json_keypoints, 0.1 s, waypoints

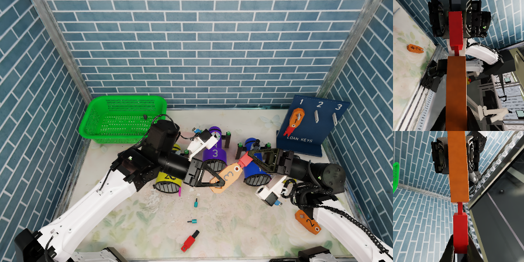R 229 -104 368, 20 95 26, -48 -13 87, 13. L 163 -14 342, -26 -93 -25, -50 -9 86, 17. Camera -106 45 886, 63 0 -78, -1 -100 0
{"right": {"points": [205.4, -217.3, 337.2, 237.0, -101.5, 353.4, 220.9, -106.0, 382.4]}, "left": {"points": [194.6, 97.9, 371.7, 153.8, -15.6, 357.9, 172.5, -12.2, 325.5]}}

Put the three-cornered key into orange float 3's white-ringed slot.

{"right": {"points": [194.8, -214.4, 324.3, 225.5, -98.9, 339.0, 216.4, -100.4, 356.8]}, "left": {"points": [193.1, 101.9, 387.4, 159.4, -12.4, 369.9, 170.9, -11.5, 353.5]}}
